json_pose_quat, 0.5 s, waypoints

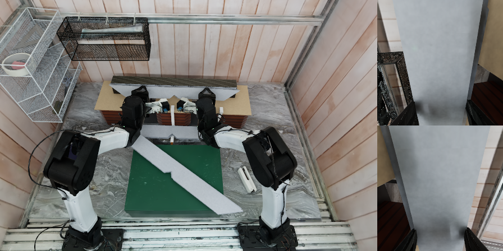R 515 -109 181, 98 -10 -19, 19 -1 98, 59. L 527 151 182, 98 -8 -20, -19 2 -98, 59. Camera -123 -11 898, 56 -2 -83, -2 -100 1
{"right": {"position": [0.515, -0.109, 0.181], "rotation": [0.474, 0.570, 0.518, 0.426], "gripper": 0.059}, "left": {"position": [0.527, 0.151, 0.182], "rotation": [0.430, -0.522, 0.570, -0.466], "gripper": 0.059}}

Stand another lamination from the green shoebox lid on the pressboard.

{"right": {"position": [0.528, -0.103, 0.164], "rotation": [0.476, 0.547, 0.520, 0.451], "gripper": 0.048}, "left": {"position": [0.543, 0.157, 0.163], "rotation": [0.448, -0.517, 0.558, -0.469], "gripper": 0.049}}
